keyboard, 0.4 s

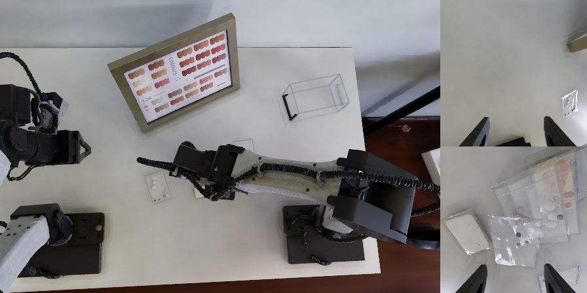R 58 840 113, 2 99 12, 9 -12 99, 60. L -270 783 157, 30 94 13, 95 -31 3, 58. Camera 867, 7 97 21, 100 -7 0

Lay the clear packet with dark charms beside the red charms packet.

R> f8 x1
